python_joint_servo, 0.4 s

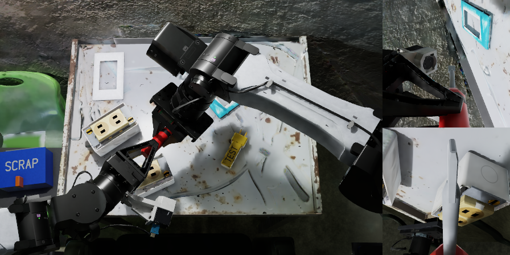R joints 56 134 126 -66 -32 98, 219 72 782, -31 49 -82, -65 -73 -19, 22. L joints -72 75 22 31 -32 90, 192 95 791, 75 -58 -31, -11 36 -93, 35. Camera -1 -8 1504, 31 4 -95, 1 -100 -3
right.servo_j([0.969, 2.345, 2.201, -1.157, -0.554, 1.706])
right.gripper.move(0.022)
left.servo_j([-1.259, 1.315, 0.384, 0.548, -0.562, 1.566])
left.gripper.move(0.035)

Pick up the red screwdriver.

right.gripper.move(0.010)
left.servo_j([-1.259, 1.315, 0.379, 0.550, -0.561, 1.566])
left.gripper.move(0.036)
